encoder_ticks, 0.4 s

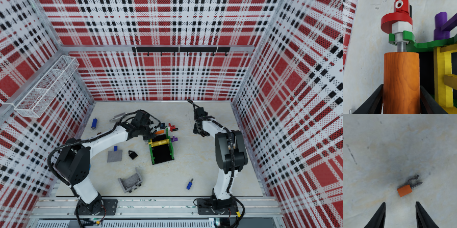R joints 10 108 73 -36 15 24, 417 -278 53, 36 -20 -91, -30 -95 9, 42. L joints -34 101 73 -22 4 47, 380 28 121, 47 -42 -77, -88 -22 -42, 48. Camera -124 -71 879, 65 0 -76, 0 -100 0
2157,3274,2880,1641,2218,2316,42,1660,3195,2879,1792,2096,2586,48

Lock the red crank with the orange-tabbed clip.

2199,3334,2966,1557,2328,2622,43,1660,3195,2879,1792,2096,2586,3
